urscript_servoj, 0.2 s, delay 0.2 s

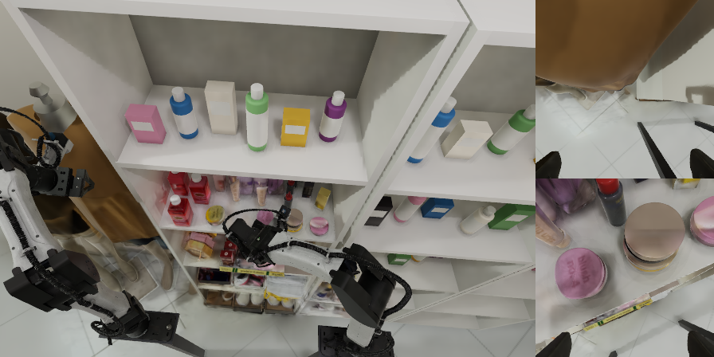R joints 59 103 69 -45 39 81, 274 -58 451, 62 -19 -76, -40 -91 -10, 84. L joints 41 91 110 -88 19 37, 278 477 662, 47 -2 -88, -1 -100 2, 94. Camera -110 -46 1315, 57 2 -82, 7 -100 2
servoj([1.0362, 1.7915, 1.2114, -0.7854, 0.6804, 1.4171]) # right
rq_move(27) # right
servoj([0.7112, 1.5827, 1.9161, -1.5326, 0.3294, 0.6519]) # left
rq_move(0) # left

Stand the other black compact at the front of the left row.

servoj([0.8987, 1.8084, 1.2809, -0.8978, 0.6007, 1.3040]) # right
rq_move(25) # right
